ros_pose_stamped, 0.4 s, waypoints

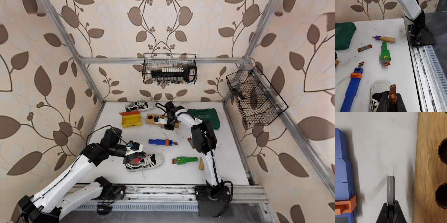R 410 -33 69, 9 34 -93, 99 -13 5, 9. L 139 80 236, 1 -87 -50, -100 3 -7, 8. Camera -123 -57 912, 63 1 -77, 1 -100 -1
right_pose: {position: {x: 0.4098, y: -0.0327, z: 0.0689}, orientation: {x: -0.736, y: -0.652, z: -0.151, w: 0.100}}
right_gripper: {position: 0.0089}
left_pose: {position: {x: 0.1387, y: 0.0801, z: 0.2355}, orientation: {x: 0.589, y: -0.633, z: 0.372, w: 0.338}}
left_gripper: {position: 0.0082}

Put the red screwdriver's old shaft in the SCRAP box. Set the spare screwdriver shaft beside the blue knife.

right_pose: {position: {x: 0.3894, y: 0.0227, z: 0.0474}, orientation: {x: -0.730, y: -0.659, z: -0.151, w: 0.099}}
right_gripper: {position: 0.0000}
left_pose: {position: {x: 0.1386, y: 0.0800, z: 0.2353}, orientation: {x: 0.590, y: -0.632, z: 0.371, w: 0.338}}
left_gripper: {position: 0.0000}
